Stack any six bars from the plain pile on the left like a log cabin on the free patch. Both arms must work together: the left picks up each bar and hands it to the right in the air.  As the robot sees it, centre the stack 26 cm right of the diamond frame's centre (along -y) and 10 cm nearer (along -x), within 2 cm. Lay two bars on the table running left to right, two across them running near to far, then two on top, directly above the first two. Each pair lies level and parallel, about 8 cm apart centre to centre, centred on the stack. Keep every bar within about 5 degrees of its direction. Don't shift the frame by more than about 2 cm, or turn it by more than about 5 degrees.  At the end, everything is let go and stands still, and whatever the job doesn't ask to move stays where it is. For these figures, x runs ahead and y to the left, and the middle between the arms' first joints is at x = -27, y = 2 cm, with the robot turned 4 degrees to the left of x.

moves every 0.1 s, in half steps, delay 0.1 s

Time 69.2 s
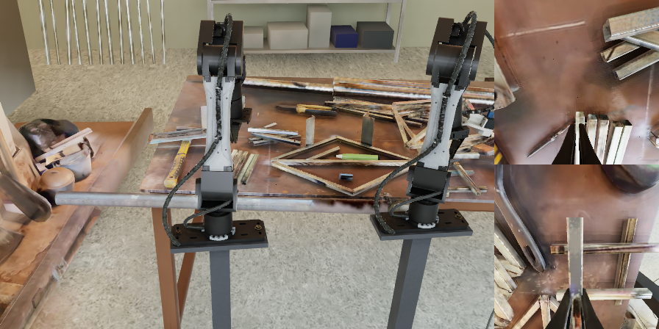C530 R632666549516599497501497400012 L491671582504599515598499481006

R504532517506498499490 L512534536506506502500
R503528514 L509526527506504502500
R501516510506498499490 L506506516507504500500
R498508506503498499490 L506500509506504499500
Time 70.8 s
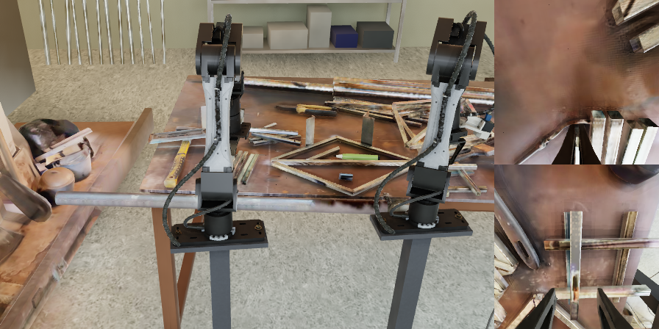C530 R629664549514599497503497400046 L489679574504599515598499480007

R370404513557446530500 L484412399526508493519
R361420512559442531500 L480420373534510491516
R356438509555444533500 L479452367532508492508
R355440511555446533500 L483474384528508494500
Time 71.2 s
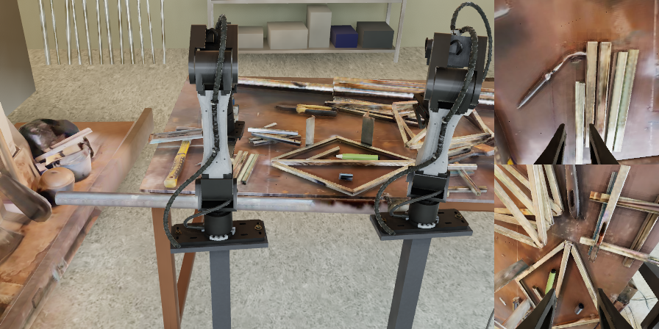C530 R615649551503597525523524406046 L486670558506597522598499479027

R357436514559446534500 L489496433521506497500
R358430517562448533500 L492512464513504499500
R364430519561450530500 L499510490507504497500
R365428520560452529500 L503502499504502498500
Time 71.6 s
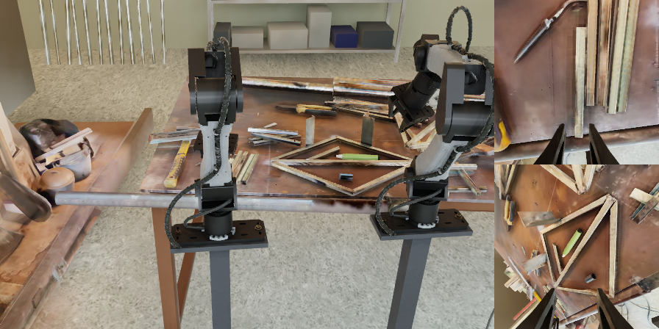C530 R593642550481586547542550424046 L482669540506595530598500480027

R383432519553464525500 L505492508507502497500
R395436518544472521500 L506490509507504497500
R417448510529480514500 L506490509507504497500
R436458504520484510500 L507490507506504499500
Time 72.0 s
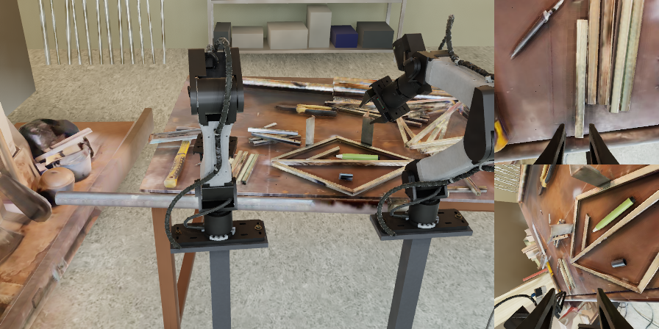C530 R573635549459571557551570450046 L482671539506595530598499481027

R465468506515492507500 L505490508506504499500
R483470511513498506500 L505490508506504499500
R492470516513500506500 L505490508506502499500
R493470515513500506500 L505490508506502499500
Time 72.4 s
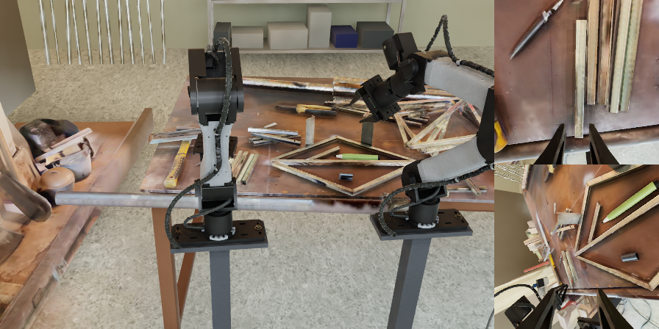C530 R566633548454569556553572456046 L482671540507595530598499480027

R492470516513500506500 L504492505
R491470513513500506500 L502494504
R491472513513498506500 L501498503
R493476510509498504500
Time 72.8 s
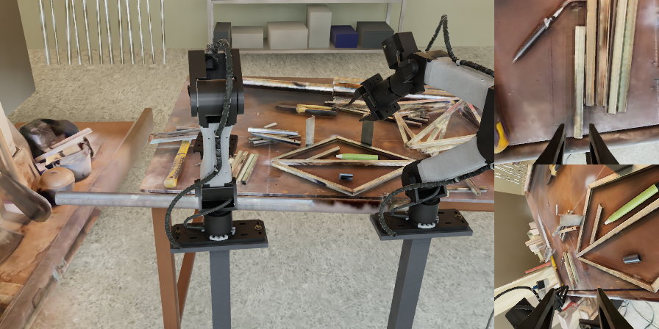C530 R566632549454568558552573456046 L482670540507595532598499480027

R494480506507498504500
R496488502
R498496499
hold
